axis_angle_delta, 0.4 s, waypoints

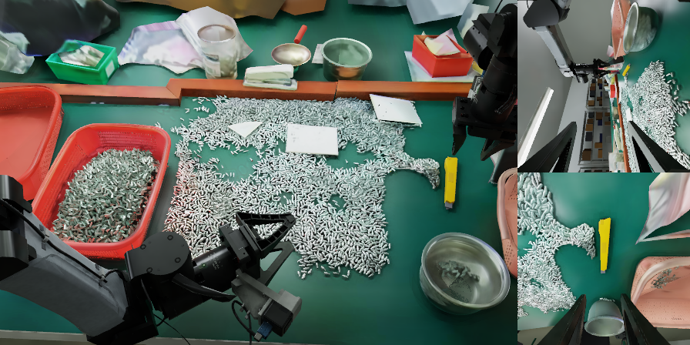R 437 -340 120, -3 0 -100, -22 -98 1, 46. L 224 -17 155, 55 -84 -1, 0 0 -100, 69. Camera -116 -3 687, 65 4 -76, 5 -100 -1

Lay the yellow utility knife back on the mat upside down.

right position: 0.0 0.0 0.8; rotation: 0.30 -0.95 -0.07 1.1; gripper: 4.8
left position: 0.0 0.0 0.0; rotation: 0.84 0.43 -0.32 0.6; gripper: 7.0
